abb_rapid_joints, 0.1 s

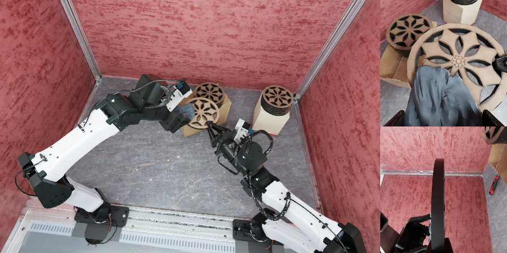R joints 41 53 30 25 0 90, 266 -75 297, 76 65 4, 4 2 -100, 9. L joints -42 82 93 -52 6 5, 283 29 325, 50 -57 -65, -75 -66 -1, 74. Camera -159 -31 904, 56 3 -83, 10 -99 3
T_ROB_R: MoveAbsJ [41.0,52.8,30.4,24.9,0.4,89.7], vmax, fine, tool0;
T_ROB_R: g_MoveTo 9.4;
T_ROB_L: MoveAbsJ [-41.7,81.7,93.3,-52.1,5.7,4.9], vmax, fine, tool0;
T_ROB_L: g_MoveTo 73.6;

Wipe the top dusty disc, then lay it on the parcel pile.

T_ROB_R: MoveAbsJ [37.8,57.6,32.0,25.7,-0.7,90.5], vmax, fine, tool0;
T_ROB_R: g_MoveTo 0.0;
T_ROB_L: MoveAbsJ [-40.5,78.8,99.9,-65.0,7.0,5.9], vmax, fine, tool0;
T_ROB_L: g_MoveTo 32.2;
